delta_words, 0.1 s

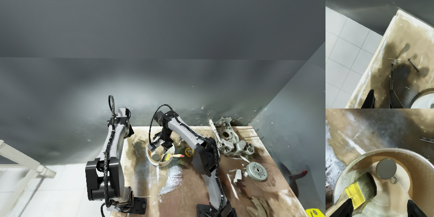R 10 731 355, -23 93 -27, -70 3 72, 69. L -213 701 418, -19 94 29, 86 1 51, 21. Camera 854, 2 73 68, 100 -3 0

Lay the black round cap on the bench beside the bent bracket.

R left 15 down 14 tipaway 1 ccw 1 tipleft 1 close 1 L right 0 tipaway 0 open 1
